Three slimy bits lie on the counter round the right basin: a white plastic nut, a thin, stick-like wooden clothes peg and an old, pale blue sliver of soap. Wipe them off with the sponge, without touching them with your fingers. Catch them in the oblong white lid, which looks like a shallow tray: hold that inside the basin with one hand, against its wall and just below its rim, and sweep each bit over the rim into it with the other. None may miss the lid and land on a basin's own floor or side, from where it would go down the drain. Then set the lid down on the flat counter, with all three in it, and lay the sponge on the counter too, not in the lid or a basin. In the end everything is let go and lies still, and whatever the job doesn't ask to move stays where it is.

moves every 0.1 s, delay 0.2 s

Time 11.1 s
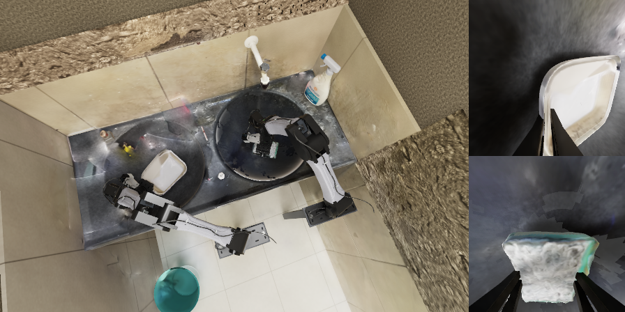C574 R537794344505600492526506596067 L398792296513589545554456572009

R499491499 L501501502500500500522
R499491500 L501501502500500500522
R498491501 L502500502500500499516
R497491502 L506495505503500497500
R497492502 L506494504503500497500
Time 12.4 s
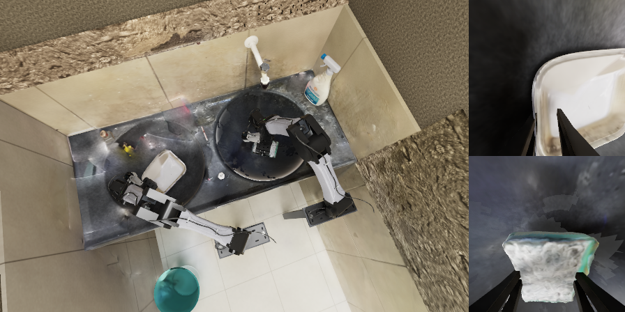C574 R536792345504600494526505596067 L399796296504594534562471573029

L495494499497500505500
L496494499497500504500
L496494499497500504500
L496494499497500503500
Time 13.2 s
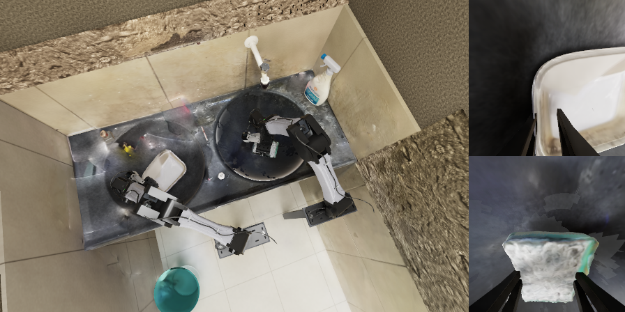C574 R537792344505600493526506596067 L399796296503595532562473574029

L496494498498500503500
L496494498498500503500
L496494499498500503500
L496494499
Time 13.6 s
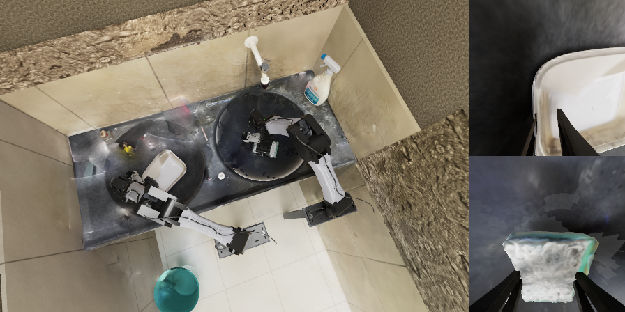C574 R537792344505600493526506596067 L399796296502595532562474574029

L496494499
L496494499
L496494499
L495494500
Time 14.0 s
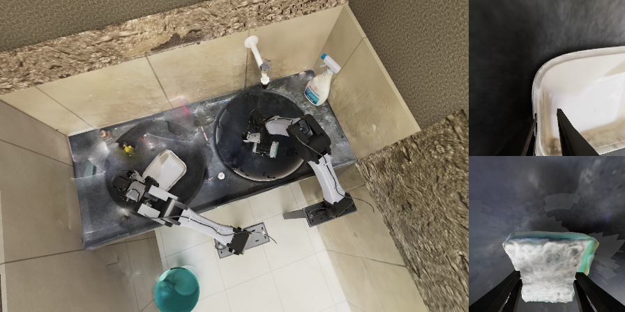C574 R537792344505600493526506596067 L399796296501595530563476574029

L496494501
L496494501
L494496500502500501471
L492497498502500500471
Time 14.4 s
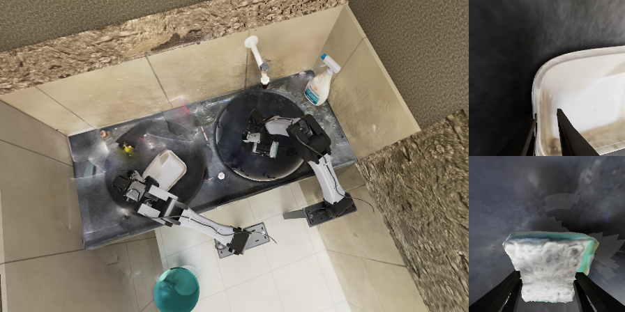C574 R537792344505600493526506596067 L400796296501596530563477574029

L493498499503501499483
L493505497501502499484
L493508497500502500485
L493510497500502501486
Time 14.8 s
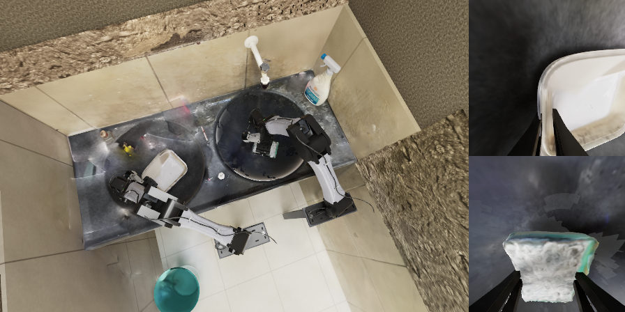C574 R537792344505600493526506596067 L399793296503595532562473574015

L494512496
L494513496
L494513496
L494513496
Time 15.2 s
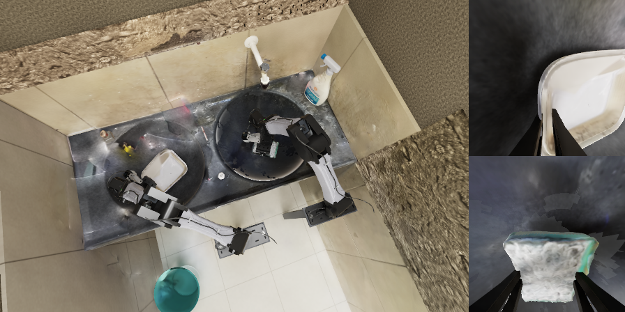C574 R537792344505600493526506596067 L399792296504594534562472573014

L494513496
L495514496
L496514496
L496512496497500502490
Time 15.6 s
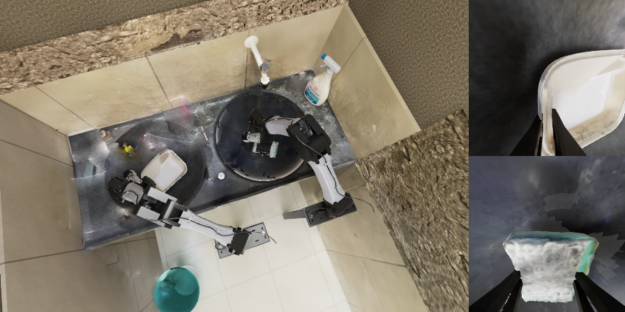C574 R537792344505600493526506596067 L398792296505594535563470572013

L496511496496500503490
L496510496496500503490
L496510496496500503490
L496510496496500503490
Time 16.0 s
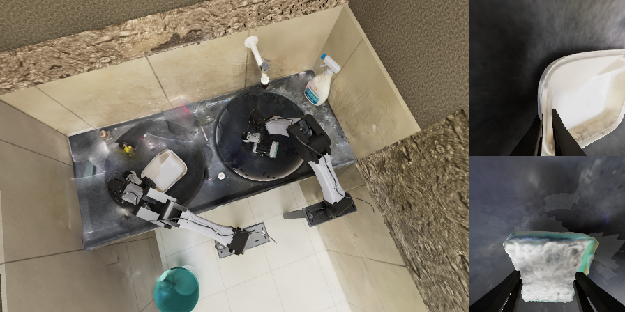C574 R537792344505600493526506596067 L398793296505593536563469572013

L496510496496500503490
L496510496496500503490
L496510496496500503490
L496510496496500503490
L496510496496500503490
L496510496496500503490
R512485492498500497490 L507494497500500496490
R523469486496500495490 L517478499505500489490
R529455482496500495490 L523460501509501484490
R531442483497500495490 L527443503513501481490
R530437488499501497490 L531425505516502480490
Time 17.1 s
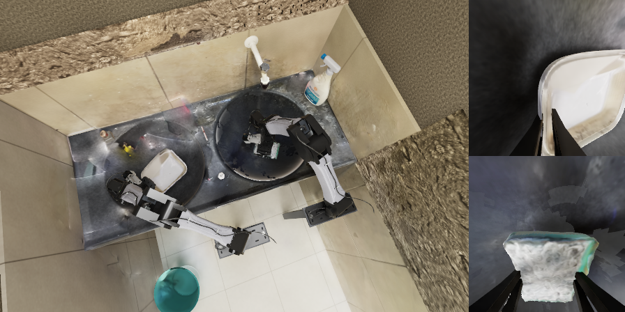C574 R540788340508599489526509596067 L399791296508592539561465571011

R524455491 L528434505513502485492
R526459486498501496490 L528426506514504486500
R528459483497501495490 L532415509518503484500
R525465484498501496490 L529420513519502485500
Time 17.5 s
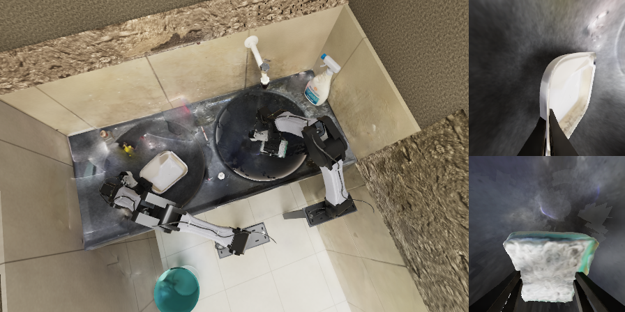C574 R545773340509599489527508596067 L402781295517588545557454568004

R518473490 L521426518518501489500
R520470489499500497490 L522414520522500489497
R518477489498500497490 L522425520520500489497
R516479490 L521432518518500490497
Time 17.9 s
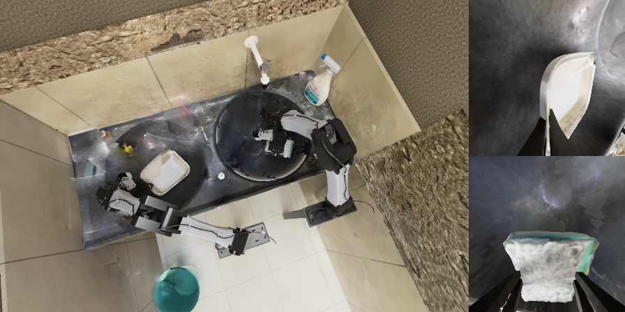C574 R549766337511599488528509596067 L405771294525584549554446565004

R519470490 L523420520521501491497
R517475491 L522427520520501491497
R515478492 L520432519519500492497
R518471490500500498490 L523419521522501492497
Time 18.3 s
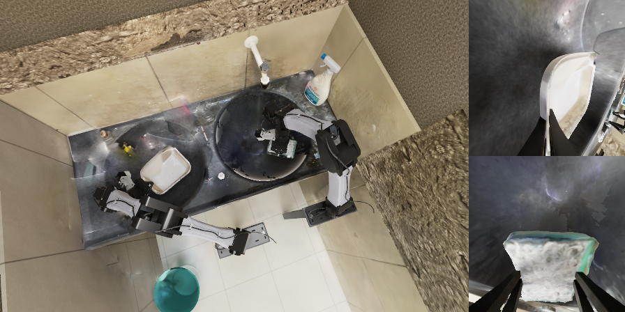C574 R552760336512598487529509595067 L408764294529579553553440560003

R517476490 L522426519520501492497
R515479491 L520431519519500492497
R519473493501501498490 L526429524519503494497
R517478493 L526436523518502494497
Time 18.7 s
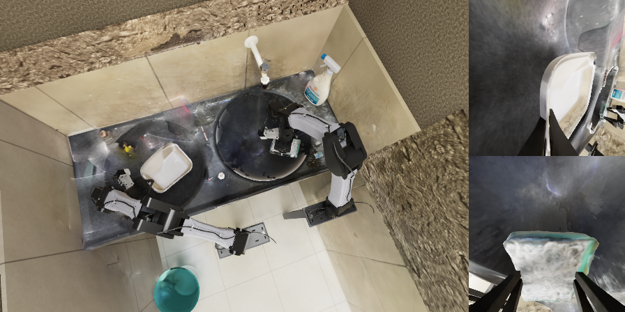C574 R554755335512598487529509595067 L410757296532575557553436555003

R523468493503501499490 L535429528519505495497
R519473494 L533435525518504495497
R523474493503500499490 L546441529516506492497
R526478492503500498490 L556447531514507489497
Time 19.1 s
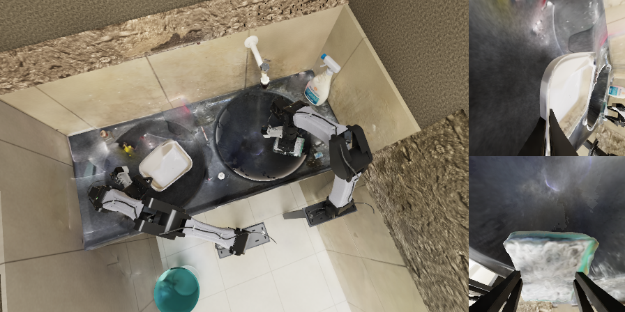C574 R558749335512599489530507595067 L412750298532573560558435549003

R523484491 L550453526512505488497
R525483492502500498490 L551452527512506488497
R529485490502500498490 L552455529513507490497
R536487486501500497490 L559457532513508491497
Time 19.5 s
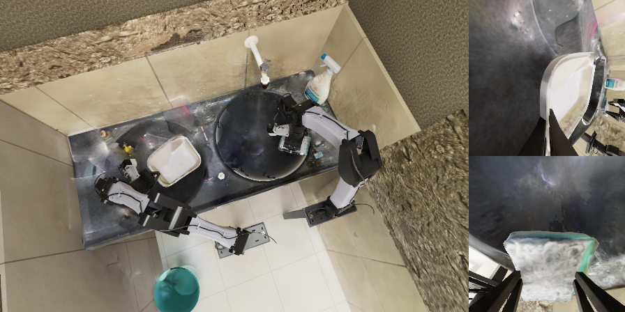C574 R562745335512599491531505595067 L420748303538572558561434544003

R530489487501500497490 L550457529513506491498
R528490487501499497490 L546459532514506494498
R529493487501499497490 L545461531514506494498
R535495485502499496490 L553463531513508493498
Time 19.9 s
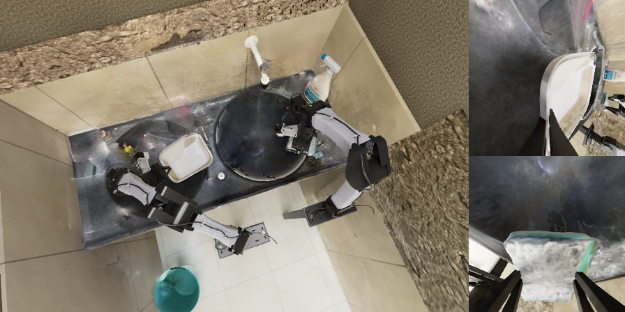C574 R570742333514599492532504595067 L432748309545572553563432538003

R537496487503500496490 L557463534512509492498
R528497491503499497490 L549463530512507492498
R526497493503499498490 L549463527512506491498
R528498492503499498490 L550463526511505490498
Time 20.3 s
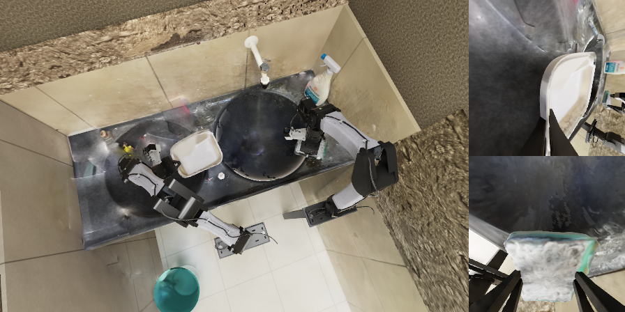C574 R580742329517598490533504594067 L443749315551572548567433530003

R533499490504500497490 L556463527510506489498
R526498493505499497490 L550462525510504489498
R525499495505499498490 L552463525509504488498
R526500496505499498490 L553463524508504487498
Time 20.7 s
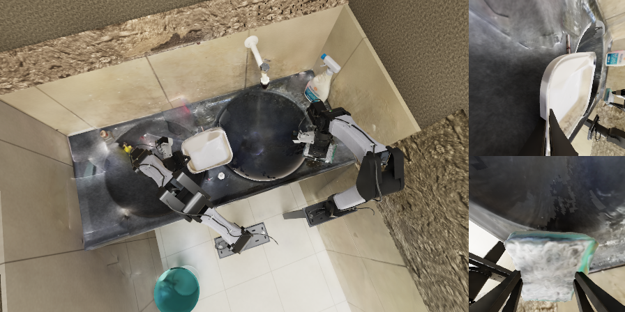C574 R588742325519597488534505594067 L453750321555572543571433522003

R531501494505500498490 L558464525507505487498
R525500496505499498490 L552463522507504487498
R522501498506500498490 L555464521507504486498
R522503499506500497490 L555464520506504486498
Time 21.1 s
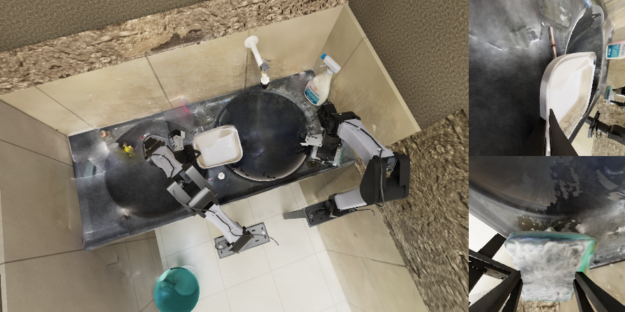C574 R596743322520597487536505593067 L464751326559572537572433516003

R525505498507502497490 L559465521506506486498
R520504499507501497490 L552464518506504486498
R518505502507501498490 L553466518505505486498
R517507504508500498490 L554469518505506486498
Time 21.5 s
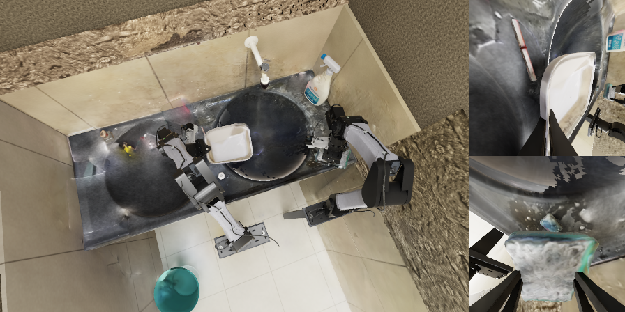C574 R602744320521597487538504592066 L475751332562572531573433509003

R520509503508501497490 L558471520504507486498
R516507503507500497490 L551472518504505486498
R514506499505501497490 L551476518504506485498
R513507495504503498490 L551483517503506485498
